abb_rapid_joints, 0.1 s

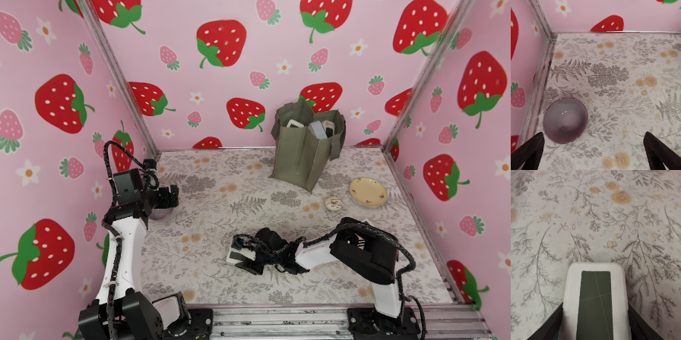R joints 62 114 49 26 -12 -10, 192 127 22, 18 77 -61, 97 -22 0, 52. L joints 18 68 58 -33 13 12, 339 377 229, 76 0 -65, 0 -100 0, 95. Camera -135 56 886, 65 2 -76, 0 -100 -2
T_ROB_R: MoveAbsJ [61.9,114.4,49.5,26.4,-12.2,-9.6], vmax, fine, tool0;
T_ROB_R: g_MoveTo 52.0;
T_ROB_L: MoveAbsJ [17.5,67.6,57.7,-32.6,12.9,12.3], vmax, fine, tool0;
T_ROB_L: g_MoveTo 95.1;

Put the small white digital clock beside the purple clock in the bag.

T_ROB_R: MoveAbsJ [54.5,106.5,49.8,22.9,-14.4,-12.2], vmax, fine, tool0;
T_ROB_R: g_MoveTo 11.0;
T_ROB_L: g_MoveTo 95.2;
